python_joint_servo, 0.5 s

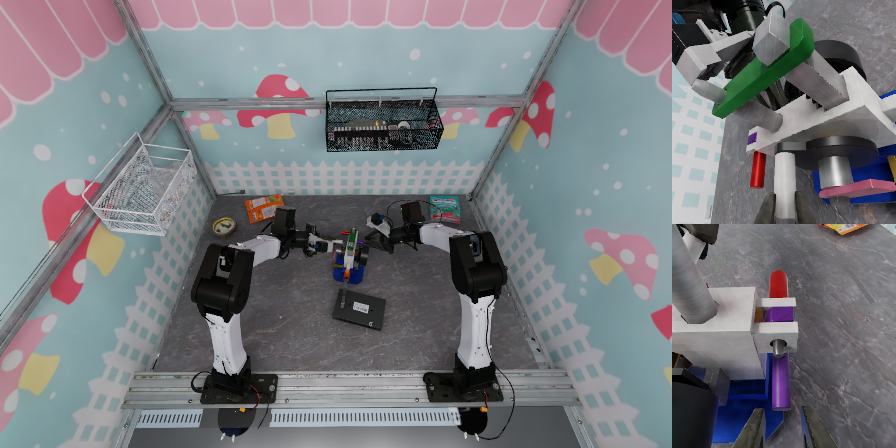R joints 11 124 82 -14 -55 -49, 448 -74 69, 15 86 -48, 98 -19 -3, 24. L joints -15 112 68 4 57 85, 414 53 118, 19 -91 -36, -70 13 -70, 12. Camera -125 46 876, 63 -1 -78, -1 -100 0
right.servo_j([0.201, 2.160, 1.433, -0.249, -0.953, -0.852])
right.gripper.move(0.024)
left.servo_j([-0.255, 1.961, 1.191, 0.063, 0.995, 1.478])
left.gripper.move(0.012)

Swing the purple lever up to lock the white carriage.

right.servo_j([0.208, 2.167, 1.438, -0.238, -0.939, -0.846])
left.gripper.move(0.000)
